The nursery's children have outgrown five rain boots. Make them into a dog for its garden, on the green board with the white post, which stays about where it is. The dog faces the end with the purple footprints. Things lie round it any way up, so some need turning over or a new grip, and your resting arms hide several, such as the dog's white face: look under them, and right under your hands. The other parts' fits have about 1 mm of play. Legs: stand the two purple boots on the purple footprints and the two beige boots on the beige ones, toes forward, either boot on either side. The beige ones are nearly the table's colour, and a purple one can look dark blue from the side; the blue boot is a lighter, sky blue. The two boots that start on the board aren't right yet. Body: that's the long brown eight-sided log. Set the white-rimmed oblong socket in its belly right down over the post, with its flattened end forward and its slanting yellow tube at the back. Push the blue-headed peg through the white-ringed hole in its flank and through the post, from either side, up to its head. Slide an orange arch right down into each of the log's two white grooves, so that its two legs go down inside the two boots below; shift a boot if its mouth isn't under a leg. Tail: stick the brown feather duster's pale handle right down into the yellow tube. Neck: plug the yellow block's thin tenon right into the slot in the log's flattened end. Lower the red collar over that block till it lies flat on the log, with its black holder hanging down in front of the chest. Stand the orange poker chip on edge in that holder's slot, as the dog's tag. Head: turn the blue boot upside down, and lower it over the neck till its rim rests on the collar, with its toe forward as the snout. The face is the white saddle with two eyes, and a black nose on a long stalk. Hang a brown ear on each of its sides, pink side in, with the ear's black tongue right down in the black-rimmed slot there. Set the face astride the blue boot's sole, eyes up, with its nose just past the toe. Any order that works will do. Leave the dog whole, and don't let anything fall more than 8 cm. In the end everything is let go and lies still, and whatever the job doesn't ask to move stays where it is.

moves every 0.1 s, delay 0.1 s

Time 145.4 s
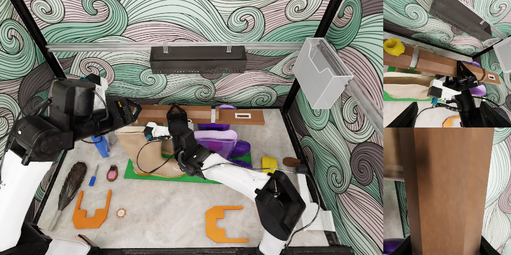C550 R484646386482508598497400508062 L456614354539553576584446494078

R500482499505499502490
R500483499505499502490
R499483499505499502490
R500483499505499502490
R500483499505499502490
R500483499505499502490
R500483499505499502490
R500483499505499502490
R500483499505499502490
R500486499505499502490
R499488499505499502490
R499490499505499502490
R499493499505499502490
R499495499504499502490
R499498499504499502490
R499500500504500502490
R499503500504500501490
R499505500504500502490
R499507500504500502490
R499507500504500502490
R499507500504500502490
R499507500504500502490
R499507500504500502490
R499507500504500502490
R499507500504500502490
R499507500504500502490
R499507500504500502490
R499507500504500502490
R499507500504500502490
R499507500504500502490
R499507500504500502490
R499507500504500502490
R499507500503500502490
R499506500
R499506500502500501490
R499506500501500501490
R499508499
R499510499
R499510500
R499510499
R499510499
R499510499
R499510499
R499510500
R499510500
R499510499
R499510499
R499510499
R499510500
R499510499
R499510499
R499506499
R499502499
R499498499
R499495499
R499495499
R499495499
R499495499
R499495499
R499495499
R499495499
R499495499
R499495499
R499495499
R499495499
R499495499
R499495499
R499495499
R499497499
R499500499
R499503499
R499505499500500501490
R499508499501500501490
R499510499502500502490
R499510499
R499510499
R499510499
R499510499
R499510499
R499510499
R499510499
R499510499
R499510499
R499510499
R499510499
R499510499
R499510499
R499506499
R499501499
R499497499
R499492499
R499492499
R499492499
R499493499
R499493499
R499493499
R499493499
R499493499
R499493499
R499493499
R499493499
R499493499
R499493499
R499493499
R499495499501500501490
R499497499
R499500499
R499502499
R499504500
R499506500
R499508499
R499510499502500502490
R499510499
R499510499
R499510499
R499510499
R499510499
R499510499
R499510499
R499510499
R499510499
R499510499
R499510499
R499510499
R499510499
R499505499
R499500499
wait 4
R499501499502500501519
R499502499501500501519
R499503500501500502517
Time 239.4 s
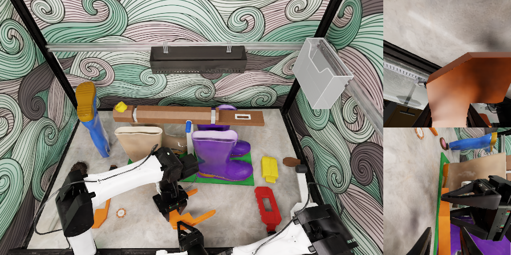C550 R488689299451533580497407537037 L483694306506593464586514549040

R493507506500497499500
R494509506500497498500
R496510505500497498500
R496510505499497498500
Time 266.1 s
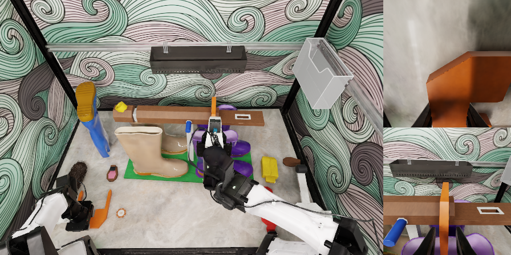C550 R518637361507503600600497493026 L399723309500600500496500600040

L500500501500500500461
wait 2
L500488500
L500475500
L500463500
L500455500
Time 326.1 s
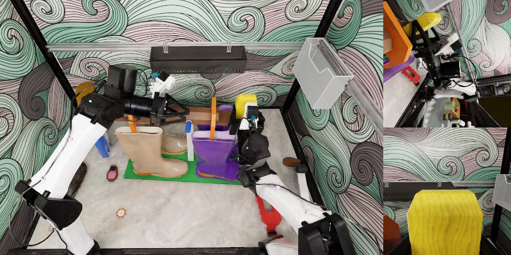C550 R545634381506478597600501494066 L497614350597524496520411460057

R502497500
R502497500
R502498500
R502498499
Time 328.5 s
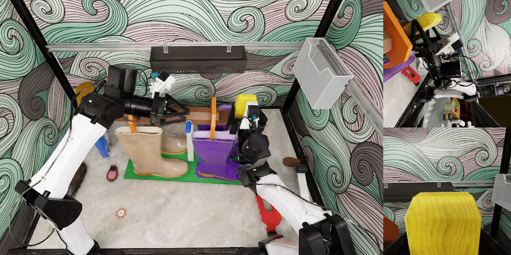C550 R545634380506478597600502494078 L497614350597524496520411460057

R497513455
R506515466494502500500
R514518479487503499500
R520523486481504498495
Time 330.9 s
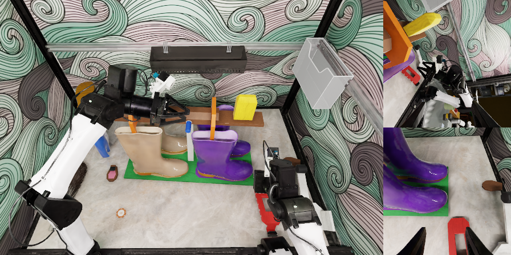C550 R563679340505567574600499494051 L497614350597524496520411460057

R502540476478497501492
R502544472476497501492
R502540474479497501500
R501541472478497502495
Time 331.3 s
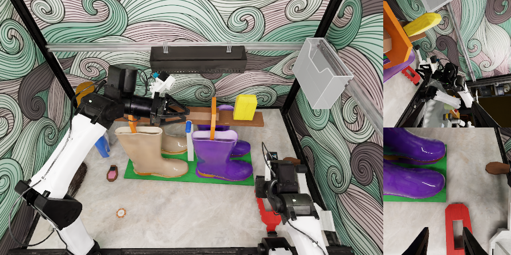C550 R565688336505579561600498495044 L497614350597524496520411460057

R501537473479497502495
R501536473480497502500
R500533475481497502500
R500528476484497502500
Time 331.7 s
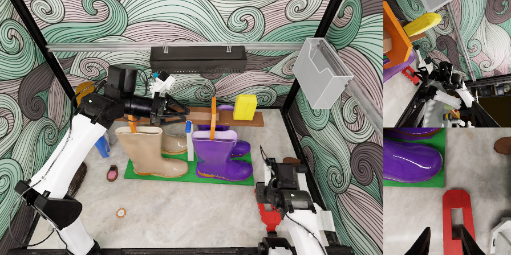C550 R566696331504587548600498496039 L497614350597524496520411460057

R499523478486497502500
R499521479487498502500
R498520480488498502500
R499520480488498502500
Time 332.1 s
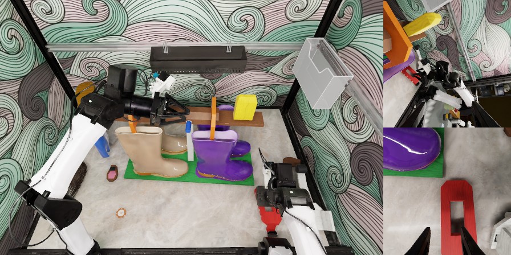C550 R567700328503591541600498497039 L497614350597524496520411460057

R499520480488498502500
R498519480488498502500
R497517481489498502500
R497514483490499502500
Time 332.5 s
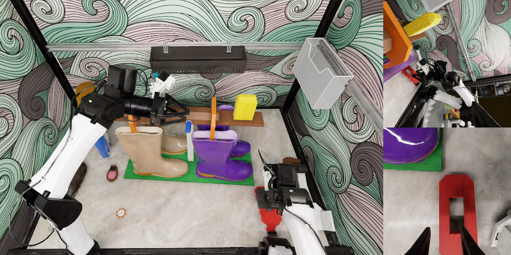C550 R567703327502593536600498498039 L497614350597524496520411460057

R497512484491499502500
R498511485492499502500
R498510485492499502500
R497510486493499502500
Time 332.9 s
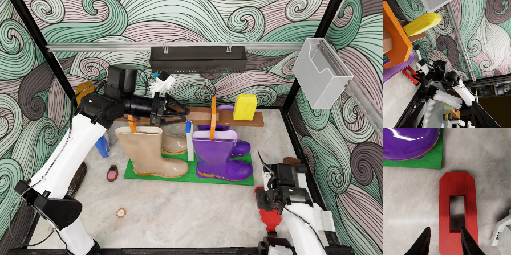C550 R568704326502594534600498499039 L497614350597524496520411460057

R497509487493499501500
R498507491495500501500
R499503495
R499501499
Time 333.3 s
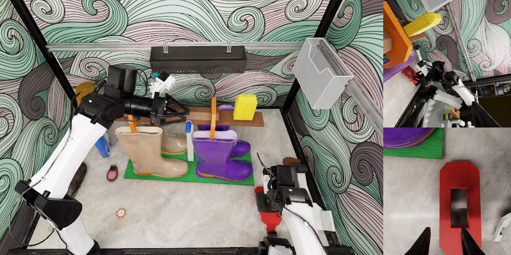C550 R567706323501596529600499499039 L497614350597524496520411460057

hold
hold
hold
R500512506
R500525510501500500500
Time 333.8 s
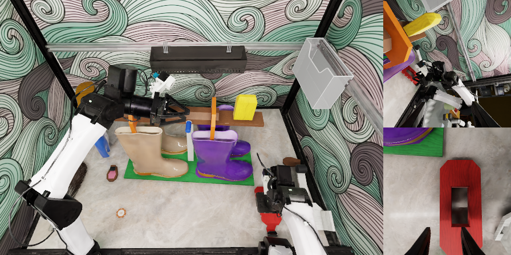C550 R567707322501596528600499499039 L497614350597524496520411460057

R500529513
R500525517504500499500
R501516521507500499500
R501512520507500499500
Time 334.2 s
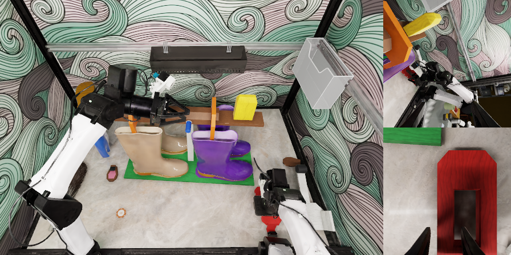C550 R567717322500597523600500500039 L497614350597524496520411460057

R501507517506501499500
R501503513505500499500
R501501511505500499495
R501501509504501500495
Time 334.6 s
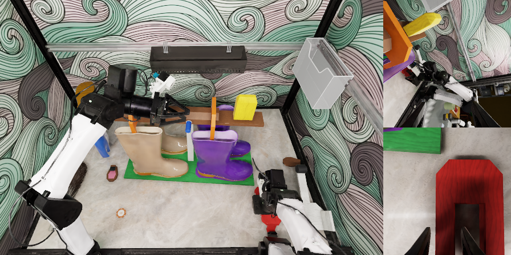C550 R567720325501597526600500500038 L497614350597524496520411460057

R500501507503501500492
R500500506503500500494
R500499505
R500499505
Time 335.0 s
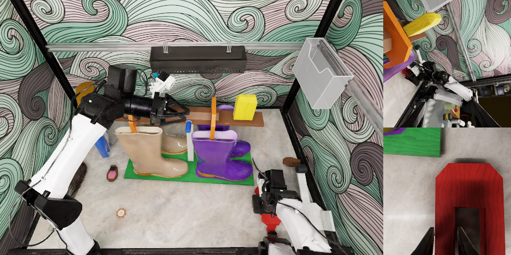C550 R567721326501596527600499500030 L497614350597524496520411460057

R500498505
R500498504
R500499503501501500488
R500499502501501500488
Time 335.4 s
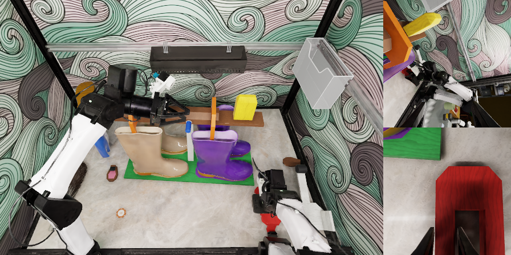C550 R567720327501596529600499500027 L497614350597524496520411460057

R500499501500501500494
hold
hold
hold
R500499501500500499479
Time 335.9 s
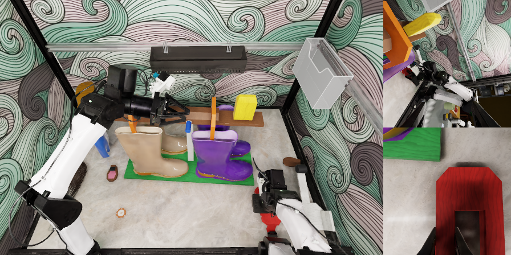C550 R567720327501596529600500499021 L497614350597524496520411460057

R500499501500500499479
R501499500500500499480
hold
hold
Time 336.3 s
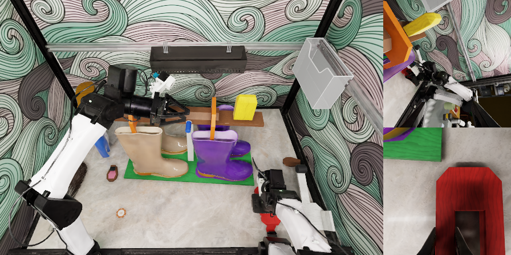C550 R567720327501596529600500499021 L497614350597524496520411460057

R501487500
R501474500
R501463501
R501457501
R500472496
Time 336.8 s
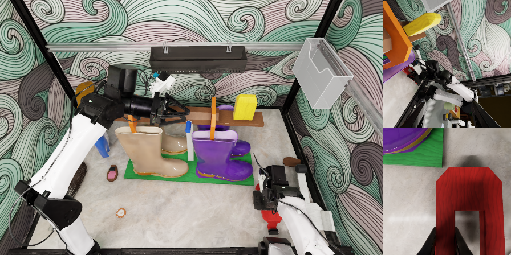C550 R567713329501595530600500499021 L497614350597524496520411460057

R500487492
R500497491497500500490
R500498494
R500497498
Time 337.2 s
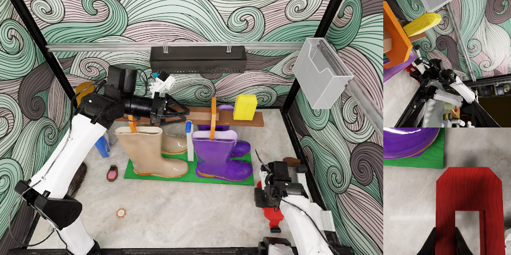C550 R567709328500596529600500499021 L497614350597524496520411460057

R500496499
R501496500
R501497501
R501497502
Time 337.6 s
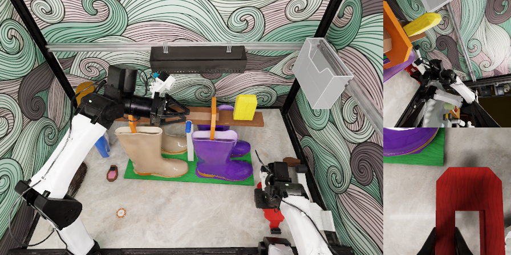C550 R567708327500596528600500499021 L497614350597524496520411460057

R501498502
R501499501
R500500501
hold
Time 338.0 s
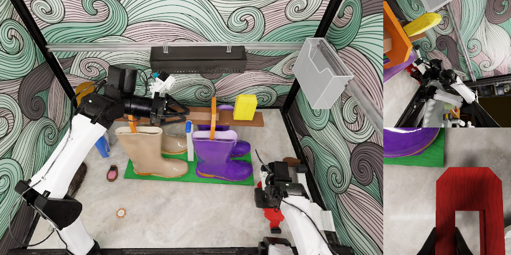C550 R567708327501596529600500499021 L497614350597524496520411460057

R496496502501494499490 L498513493502503501495
R491491503502488499490 L496526486504506501495
R492491503502489499490 L496524486504506501500
R489489502502486498490 L496523485507506499492
R487490501502484498490 L495523483510507498492
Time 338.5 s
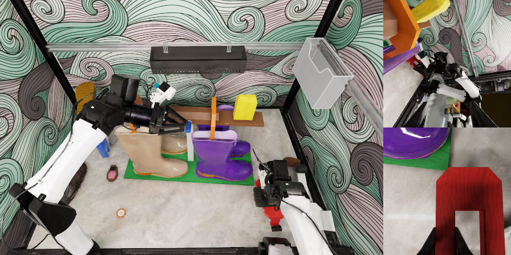C550 R565705328500595531600498506021 L495622346596526491521411460051

R485489501502482498490 L494529480510508498500
R486488501502482498490 L494528480510508498493
R485488501502481498490 L495530480511508497493
R484488501502481498490 L494530480510508497500
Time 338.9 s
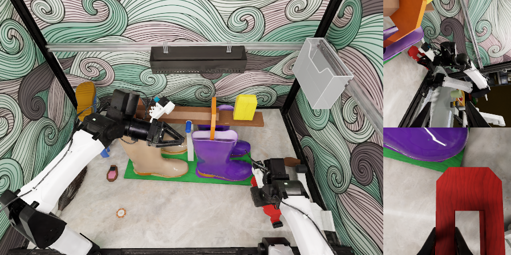C550 R562702329498594534598495521021 L493633339595528486519413455041

R481486501503478498490 L494530479511508497495
R479484500503476498490 L494530479511508496495
R483488500502481499490 L496521485509506496500
R482487499503479499490 L499509493507504497500
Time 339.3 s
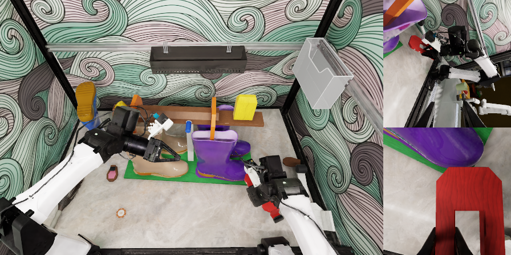C550 R557697330494593536592491539021 L490644332594528481515415449035

R480487499503477498490 L502498499506503497500
R476483499504473498490 L502497500505502497500
R474481500504472498490 L502497500503502498500
R475481499504472498490 L502497500503502498500
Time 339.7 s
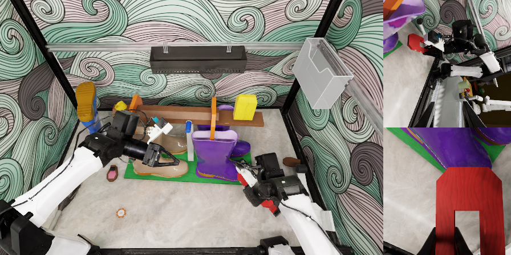C550 R552692330489592538581486557021 L490646331594527481513417446035

R475483498504472497490
R475484497503472497490
R474485496503471497490
R474485496503471497490
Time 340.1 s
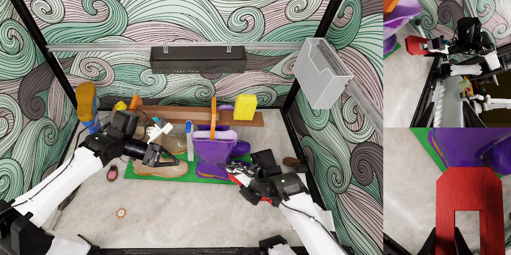C550 R545685331483590540563479575021 L490645331594527480511418444035

R474485495504471497490
R475485495504471497490
R475485494504472497490
R475485494504472497490
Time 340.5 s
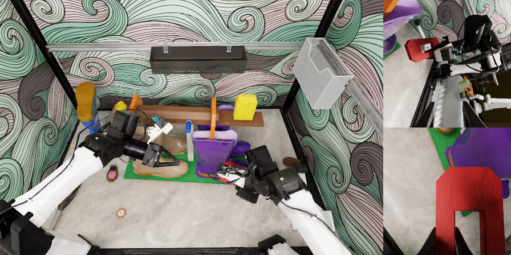C550 R539679330476589539540472587021 L490645331594526480511418444035

R474486493504471497490
R474486493504471497490
R474486492504471497490
R474486492504471497490
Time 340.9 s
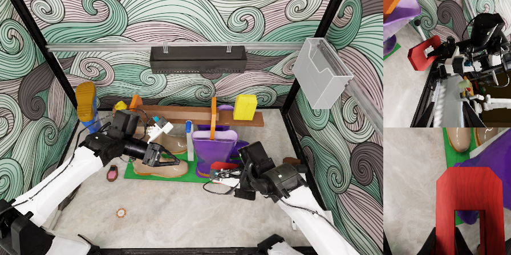C550 R532673329470588538515465593021 L490645331594526480511418443035

R474487491504471497490
R474487491504471497490
R474488490505471497490
R475488490505471497490
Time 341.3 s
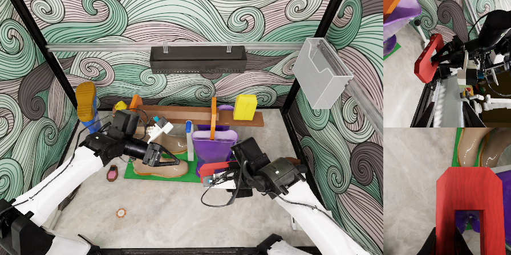C550 R525668327464587534488460591021 L490645331594526480511418444035

R475488489505471497490
R475488489505471497490
R476489489504472497490
R482494491502479498490
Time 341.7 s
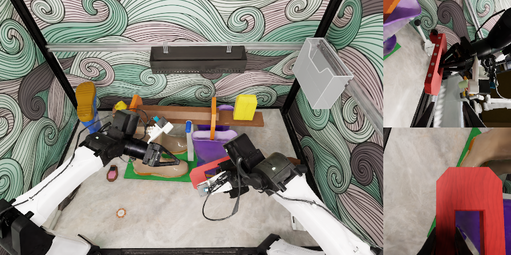C550 R519663325459586530464454581021 L490645331594526480511418444035

R484496492502481498490
R485497492501482499490
R484496492501482499490
R485496493501484500490
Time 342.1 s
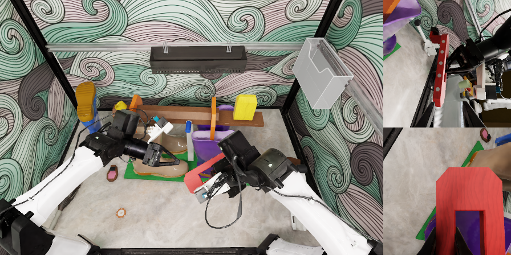C550 R515660324457586527450452572021 L490645331594526480511418443035

R486498493501485500490
R486499493501486499490
R486498494501486499490
R486498495500487500490
